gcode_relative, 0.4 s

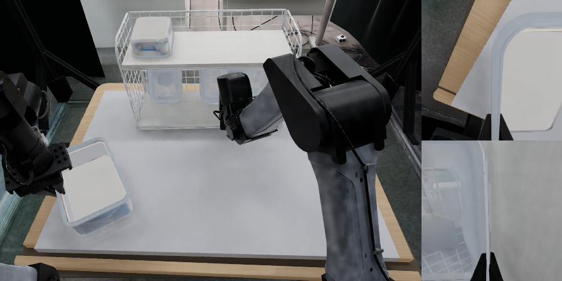R 529 -66 33, 87 5 -48, -48 -1 -87, 5. L 217 284 77, 1 0 -100, 52 -85 1, 8. Camera -67 -29 556, 66 2 -75, 2 -100 -1

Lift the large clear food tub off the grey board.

T1 G91 G1 X-0.2 Y-0.3 Z-0.3 A-0.1 B-0.1 C0.0 S0.0
T2 G91 G1 X-0.6 Y-0.8 Z-0.1 A-0.2 B0.3 C-0.7 S0.0
